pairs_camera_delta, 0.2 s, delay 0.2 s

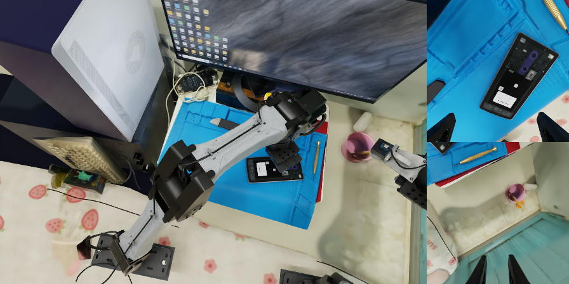R 418 73 611, 11 4 99, 59 -80 -4, 26. L 163 24 765, 8 32 94, 50 80 -32, 93. Camera 807, 0 -38 -93

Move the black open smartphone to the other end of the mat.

R: position x=-6 y=-7 z=-9 rotation rx=+2.4 ry=-0.7 rz=-1.3 grip=+1 | L: position x=+15 y=+21 z=-5 rotation rx=-0.4 ry=+7.0 rz=+19.2 grip=+1
